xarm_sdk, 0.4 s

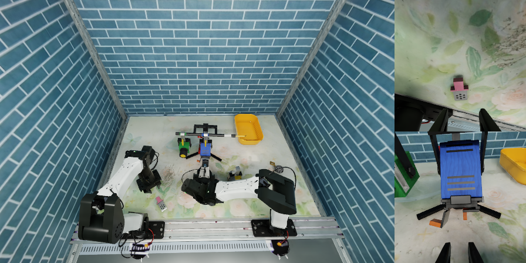R 263 14 103, 93 -7 -35, -8 -100 -2, 21. L 162 261 82, -16 -14 -98, 53 -85 4, 37. Camera -127 61 877, 64 -2 -77, -2 -100 1
right.set_servo_cartesian([262.7, 13.5, 102.8, -177.5, -69.5, -6.6])
right.set_gripper_position(193)
left.set_servo_cartesian([161.9, 260.6, 82.1, 177.8, 12.1, 31.3])
left.set_gripper_position(341)

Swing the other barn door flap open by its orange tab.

right.set_servo_cartesian([264.6, 5.6, 99.9, -184.7, -70.8, -1.4])
right.set_gripper_position(183)
left.set_servo_cartesian([150.5, 259.2, 66.4, 180.0, 14.3, 34.3])
left.set_gripper_position(345)
